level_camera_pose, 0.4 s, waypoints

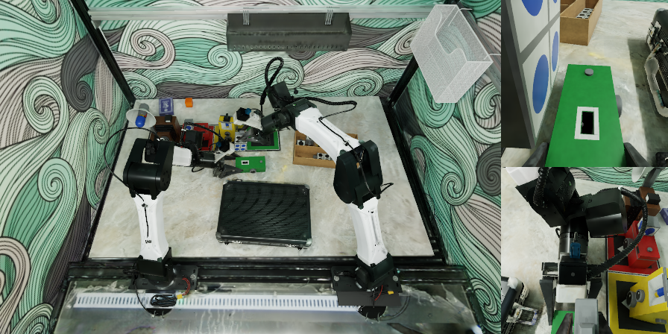R -42 714 553, -84 55 -2, -10 -10 99, 14. L -63 864 538, 94 33 8, 9 -1 -100, 54. Camera 888, -1 85 52, 100 2 0
R489678388416555498490490599014 L484716385594533508509499400054

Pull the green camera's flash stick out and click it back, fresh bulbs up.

R488670387413549498489483598000 L484716384594533508509499400036
